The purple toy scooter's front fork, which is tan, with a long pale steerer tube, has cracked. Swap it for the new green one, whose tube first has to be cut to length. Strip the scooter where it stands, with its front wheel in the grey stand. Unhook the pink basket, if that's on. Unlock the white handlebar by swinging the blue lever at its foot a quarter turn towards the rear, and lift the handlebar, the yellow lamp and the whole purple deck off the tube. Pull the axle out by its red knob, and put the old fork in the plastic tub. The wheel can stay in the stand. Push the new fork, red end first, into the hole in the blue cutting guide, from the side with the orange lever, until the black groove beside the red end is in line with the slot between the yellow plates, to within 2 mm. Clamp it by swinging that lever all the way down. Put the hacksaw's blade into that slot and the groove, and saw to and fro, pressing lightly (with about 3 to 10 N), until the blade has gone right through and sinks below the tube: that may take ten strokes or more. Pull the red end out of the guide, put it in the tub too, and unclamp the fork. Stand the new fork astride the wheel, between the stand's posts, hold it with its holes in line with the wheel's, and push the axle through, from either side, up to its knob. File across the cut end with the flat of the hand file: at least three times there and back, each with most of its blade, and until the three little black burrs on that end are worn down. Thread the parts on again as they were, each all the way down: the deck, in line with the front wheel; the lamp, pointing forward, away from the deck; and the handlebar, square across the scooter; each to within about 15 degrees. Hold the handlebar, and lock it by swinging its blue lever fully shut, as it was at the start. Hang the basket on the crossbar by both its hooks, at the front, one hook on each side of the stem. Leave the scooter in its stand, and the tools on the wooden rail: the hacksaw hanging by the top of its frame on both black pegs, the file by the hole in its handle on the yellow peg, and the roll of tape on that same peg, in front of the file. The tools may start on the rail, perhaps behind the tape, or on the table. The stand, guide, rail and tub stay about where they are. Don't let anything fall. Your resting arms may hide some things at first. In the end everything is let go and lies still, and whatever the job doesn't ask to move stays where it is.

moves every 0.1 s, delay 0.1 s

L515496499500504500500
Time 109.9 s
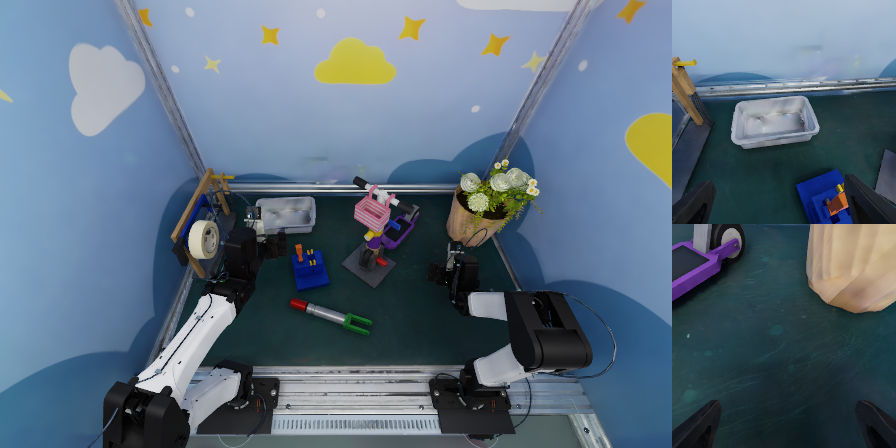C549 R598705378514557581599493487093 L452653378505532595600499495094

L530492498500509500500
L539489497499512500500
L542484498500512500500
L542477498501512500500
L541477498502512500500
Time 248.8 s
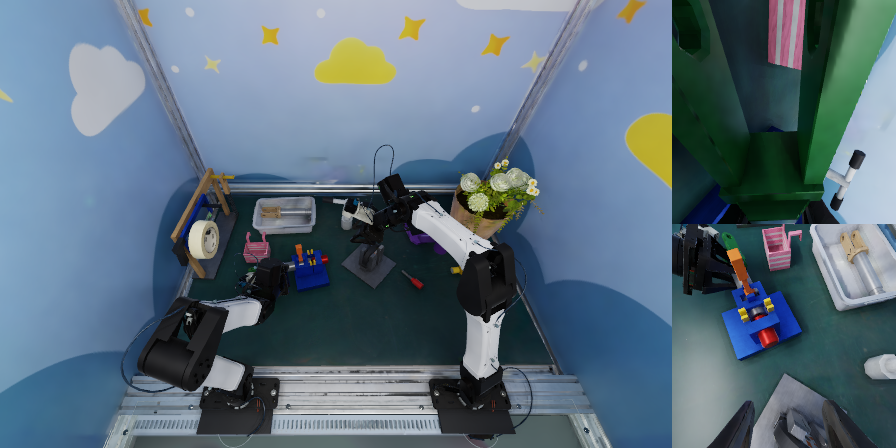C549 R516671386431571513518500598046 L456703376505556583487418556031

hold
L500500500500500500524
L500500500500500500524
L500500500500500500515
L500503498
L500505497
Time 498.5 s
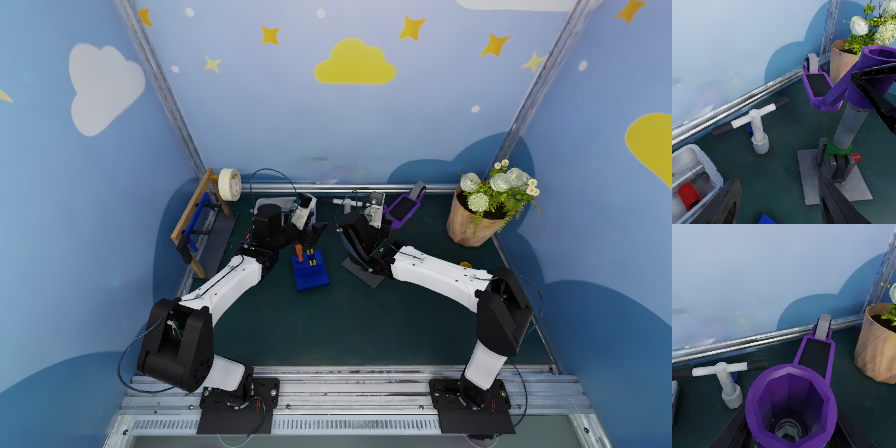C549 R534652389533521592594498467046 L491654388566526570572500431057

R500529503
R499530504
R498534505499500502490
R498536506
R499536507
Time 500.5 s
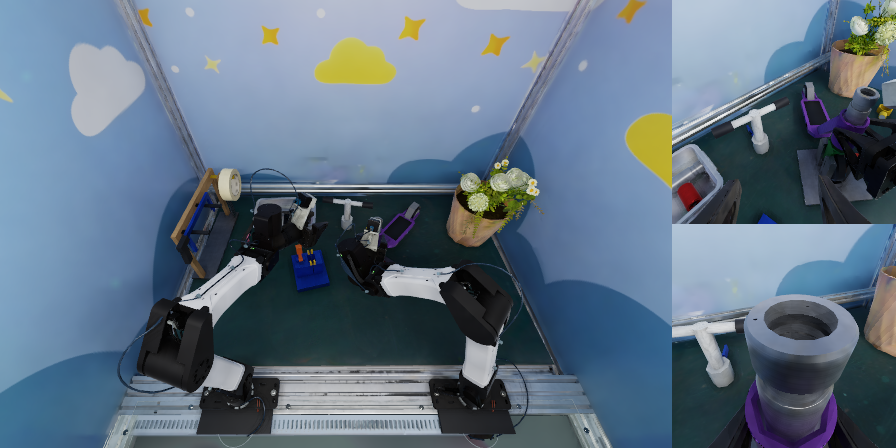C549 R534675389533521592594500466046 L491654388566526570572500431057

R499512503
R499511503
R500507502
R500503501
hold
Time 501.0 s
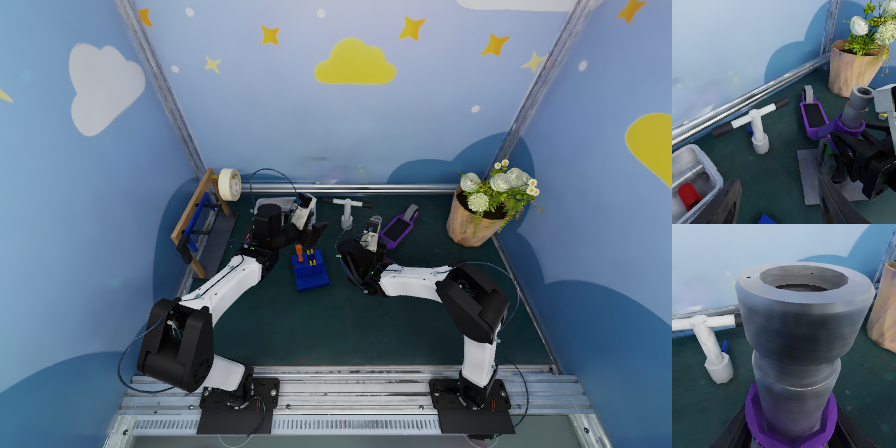C549 R534678390533523592594499467046 L491654388566526570572500431057

hold
hold
R500501500499500500525
R500501500499500500525
R500501500499500500523
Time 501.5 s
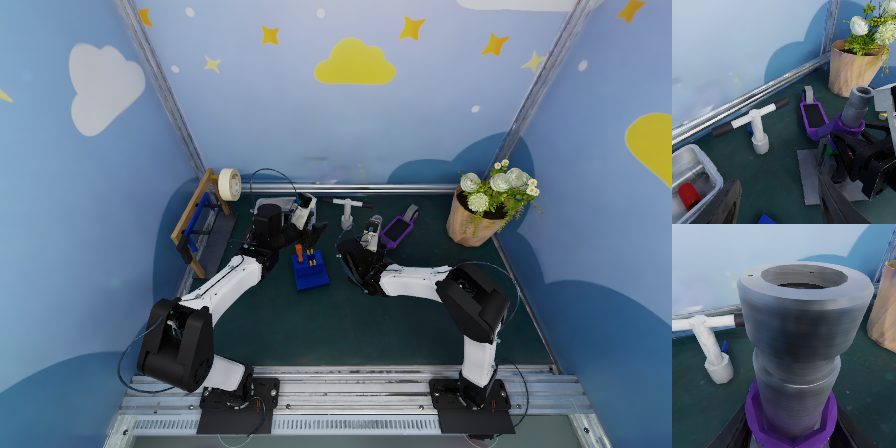C549 R534678390533523592594500466069 L491654388566526570572500431057

hold
hold
hold
hold
hold
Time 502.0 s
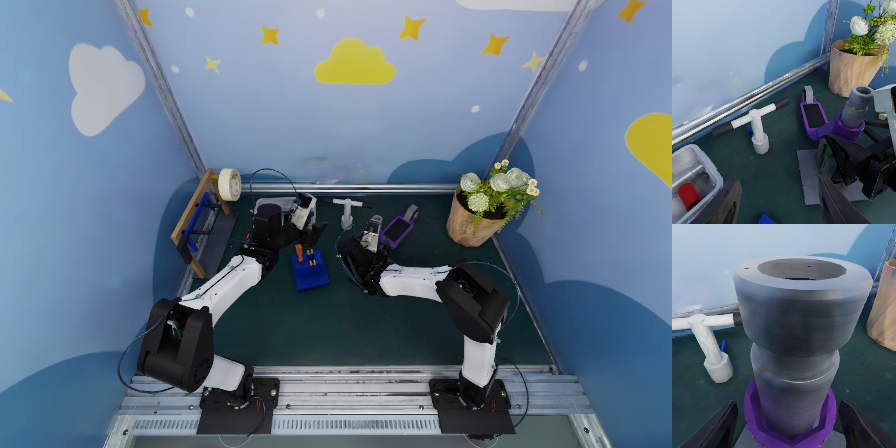C549 R534679390533524591594499466070 L491654388566526570572500431057

hold
R499498501
R499498501
R499498501
hold
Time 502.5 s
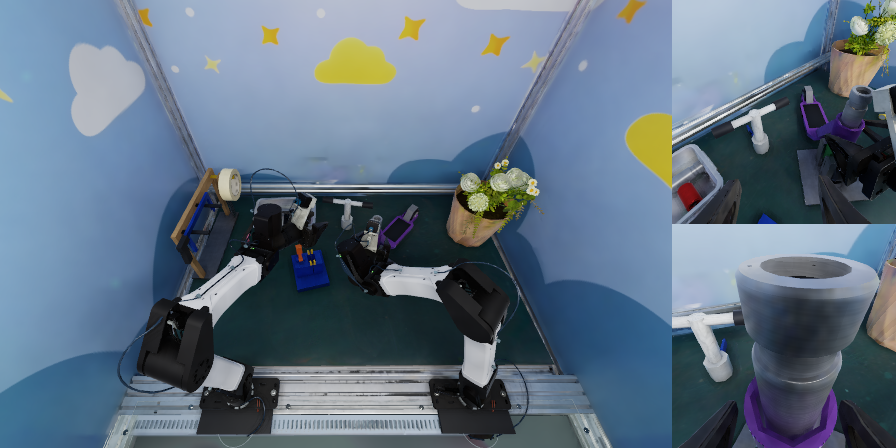C549 R534678390533524591594499467070 L491654388566526570572500431057

hold
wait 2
R495497487
R490494474
R486492463499499500500
R482487455500498500500
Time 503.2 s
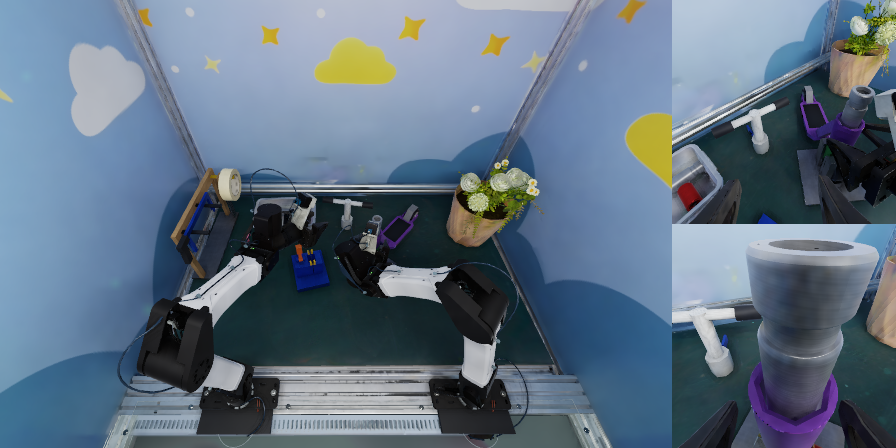C549 R529680383530526592595497469070 L491654388566526570572500431057

R492483468
R513490475500497501500
R530500479497494501500
R538507479495491501500
R536508484495489501511
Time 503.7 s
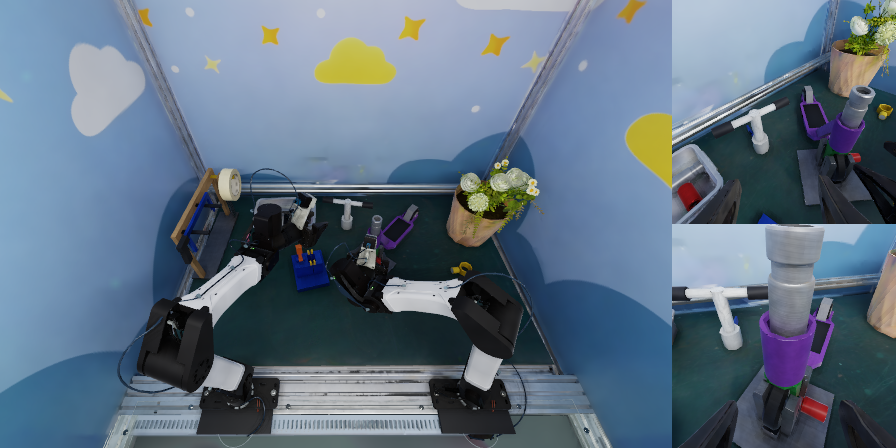C549 R536681373524531592597496476072 L491654388566526570572500431057

R533509489496488502511
R534511491496488502506
R521506495498490502500
R520503496499490502506
R523504497499489501506
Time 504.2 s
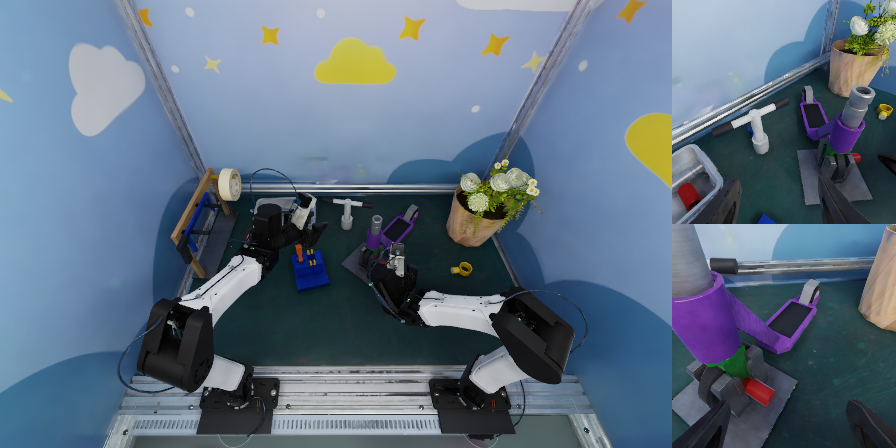C549 R548685370516537592599497484083 L491654388566526570572500431057

R533509494498488501500
R525504497499491501500
R521503497500490501505
R521504498500489501505
R532509496499488500500
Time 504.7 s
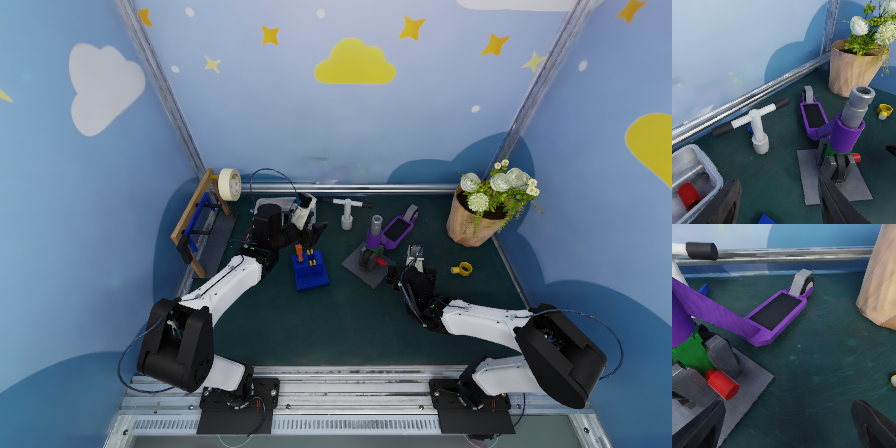C549 R565690369510542590600498491090 L491654388566526570572500431057

R523505497500490500500
R518503498500488500500
R518504498501487500500
R530508497500488499500
R520505497501489499500
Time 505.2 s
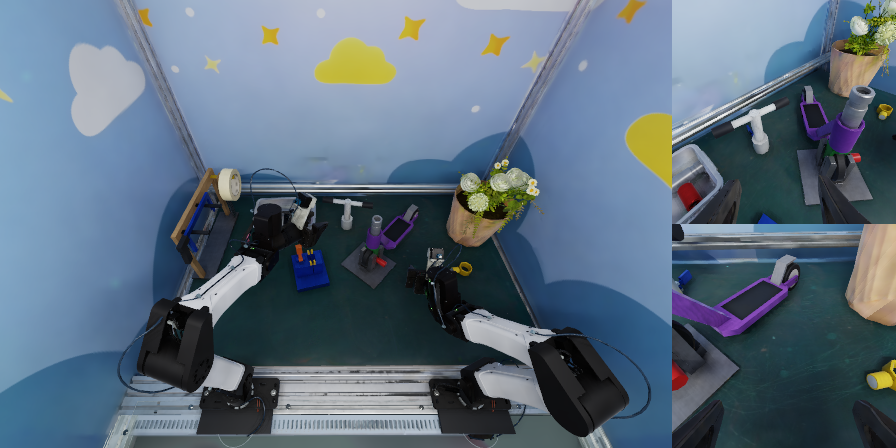C549 R581694368506546588600499493090 L491654388566526570572500431057

R515504498501487499500
R516503499502486499500
R528506499502487499500
R517503498502488499500
R512503499502486498500
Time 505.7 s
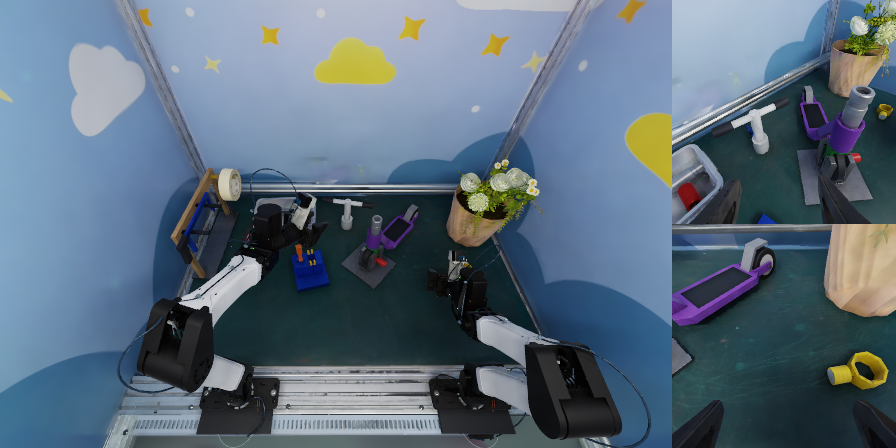C549 R595697368504549587600500496090 L491654388566526570572500431057

R513506500502485498500
R527509500501487498500
R517504501502489498500
R513497504504487498500
R512492508506486497500
